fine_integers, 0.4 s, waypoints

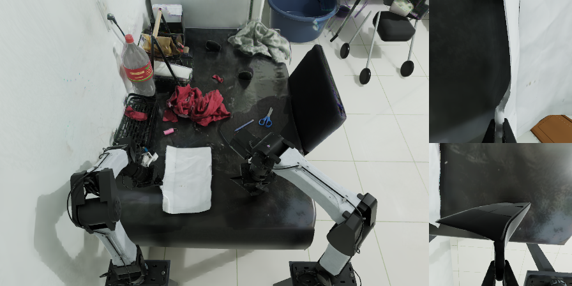R 256 -78 207, 13 0 -99, 8 -100 1, 9. L 314 272 49, 0 -50 -86, -1 -86 50, 9. Camera -88 39 976, 54 2 -84, 1 -100 -1
25614,-7832,20722,31311,1280,1993,863,31353,27205,4920,26135,-65,74,858

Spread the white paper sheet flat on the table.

25615,-7868,20627,31379,1267,2083,0,31214,27368,4939,26134,-23,20,0
